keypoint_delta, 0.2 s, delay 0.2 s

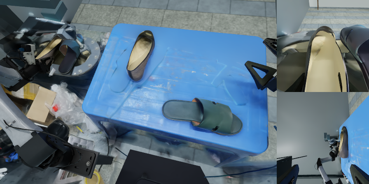R 260 390 257, -68 1 74, 0 100 -2, 91. L -566 646 504, 27 38 88, 96 -2 -29, 57. Camera 708, -12 91 40, 99 13 0

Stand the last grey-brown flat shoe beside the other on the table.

R500500500500495500500504500 L495480480465493513542492491
